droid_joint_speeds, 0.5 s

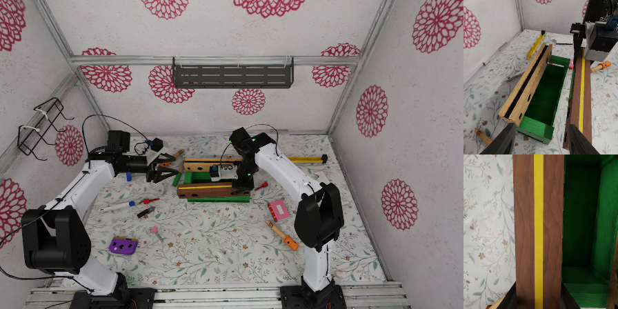R joints 30 111 103 -74 -16 -60, 322 -65 167, 0 31 -95, 100 2 0, 34. L joints 0 95 75 -38 61 53, 373 151 236, 26 -87 -42, -96 -28 -1, 57. Camera -117 -51 881, 64 0 -77, -1 -100 -1

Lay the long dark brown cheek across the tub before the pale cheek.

[-0.11, 0.24, 0.40, -0.14, -0.01, -0.04, 1.00, 0.00, 0.00, 0.00, 0.00, 0.00, 0.00, 0.37]
